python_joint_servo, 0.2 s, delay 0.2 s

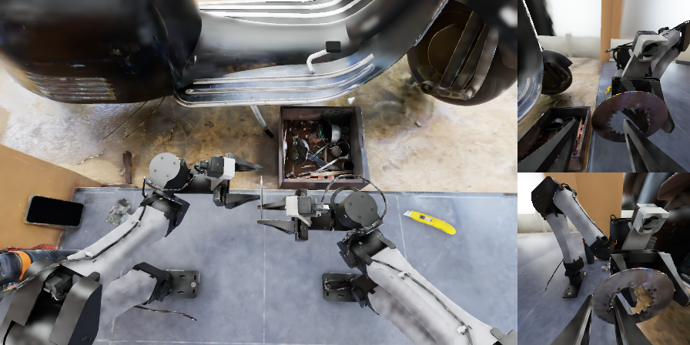R joints 30 60 19 39 -59 -1, 163 -4 231, 2 100 -1, 100 -2 -2, 26. L joints -22 80 30 51 68 -1, 234 12 229, 0 -100 -1, -100 0 2, 62. Camera 87 1 775, 30 1 -95, 2 -100 -1
right.servo_j([0.519, 1.046, 0.335, 0.678, -1.031, -0.026])
right.gripper.move(0.026)
left.servo_j([-0.379, 1.390, 0.516, 0.885, 1.191, -0.024])
left.gripper.move(0.062)

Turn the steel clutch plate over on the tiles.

right.servo_j([0.491, 1.010, 0.349, 0.568, -1.056, -0.089])
right.gripper.move(0.022)
left.servo_j([-0.246, 1.341, 0.481, 0.872, 1.326, -0.015])
left.gripper.move(0.064)
